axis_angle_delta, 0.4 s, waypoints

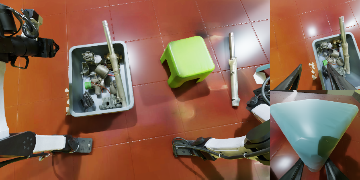R 277 -692 87, 40 -77 -49, -89 -46 0, 46. L 391 333 299, 53 -4 -85, -9 -100 -1, 63. Camera 90 -24 784, 26 2 -97, 2 -100 -2

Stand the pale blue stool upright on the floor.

right position: 0.0 -0.1 -2.5; rotation: 0.16 0.10 0.98 0.9; gripper: 0.0
left position: 0.0 0.0 0.0; rotation: 0.57 0.05 0.82 0.1; gripper: 6.4
